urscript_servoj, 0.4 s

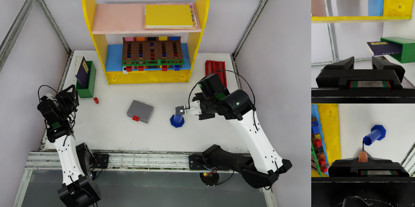R joints 34 60 85 -85 1 -70, 172 -192 293, 43 26 -87, -86 -17 -48, 18. L joints 30 35 26 -3 34 -83, 271 350 250, 98 -8 -16, -16 2 -99, 35. Camera -198 -24 969, 49 -1 -87, 1 -100 1
servoj([0.6005, 1.0524, 1.4784, -1.4804, 0.0187, -1.2248]) # right
rq_move(206) # right
servoj([0.5320, 0.6078, 0.4485, -0.0573, 0.6008, -1.4549]) # left
rq_move(158) # left

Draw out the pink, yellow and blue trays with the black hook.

servoj([0.6012, 1.0622, 1.4547, -1.4823, 0.0225, -1.2283]) # right
rq_move(255) # right
rq_move(156) # left
